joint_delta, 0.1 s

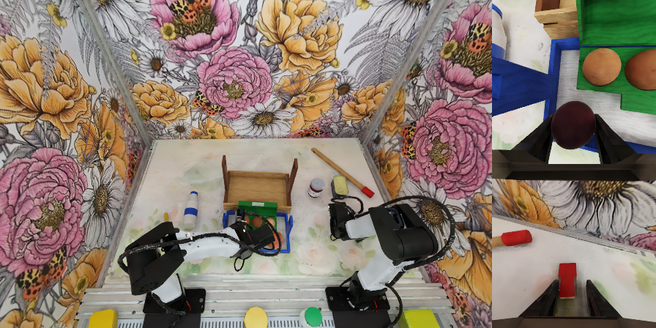R joints 6 97 22 11 63 60, 256 -429 20, 29 -87 -41, -94 -33 2, 41. L joints -64 91 49 -42 -31 -62, 197 101 43, 50 15 -85, 3 -99 -15, 52. Camera -126 71 889, 63 -1 -78, -1 -100 0

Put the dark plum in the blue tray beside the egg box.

R495514498545479475499 L503505485523502504495
